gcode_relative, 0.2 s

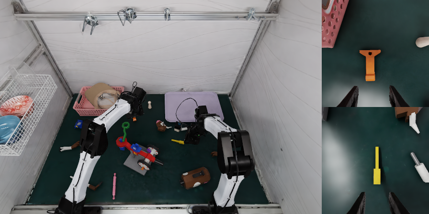R 355 -208 60, 13 40 -91, 95 -30 0, 37. L 523 95 72, 41 10 -91, 30 -95 3, 44. Camera -125 -61 900, 65 -1 -76, -1 -100 0

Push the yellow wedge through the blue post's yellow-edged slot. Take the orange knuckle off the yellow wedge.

T1 G91 G1 X0.0 Y0.0 Z0.0 A0.0 B0.0 C0.0 S36.0
T2 G91 G1 X-3.2 Y0.8 Z-4.0 A0.8 B1.5 C-1.5 S44.6
